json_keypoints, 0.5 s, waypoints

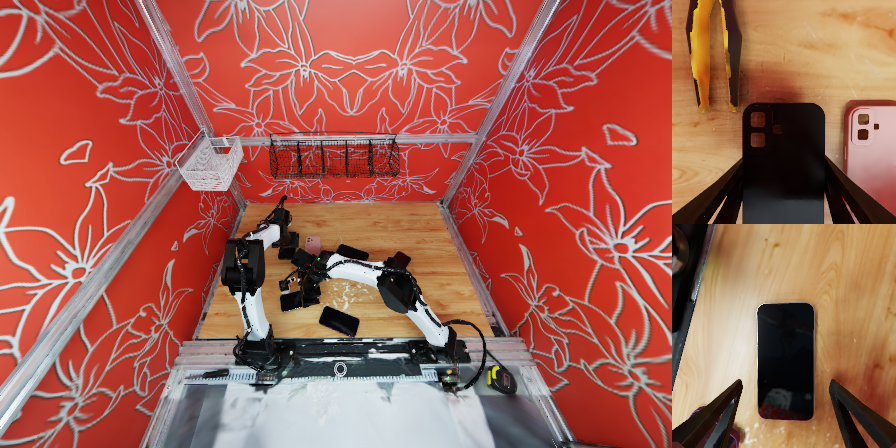R 198 186 38, -14 42 -90, 96 26 -3, 93. L 450 280 38, 38 1 -92, 0 -100 0, 74. Camera -142 51 867, 65 0 -76, -1 -100 -1
{"right": {"points": [214.5, 136.3, 146.0, 143.2, 171.5, 39.8, 252.4, 201.2, 36.7]}, "left": {"points": [403.6, 279.8, 148.5, 449.8, 233.4, 37.4, 449.3, 327.5, 37.8]}}

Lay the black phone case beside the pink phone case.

{"right": {"points": [212.5, 137.5, 126.4, 142.0, 175.6, 20.6, 251.5, 205.6, 19.4]}, "left": {"points": [401.9, 279.0, 128.0, 447.0, 237.5, 16.7, 446.6, 321.5, 16.9]}}
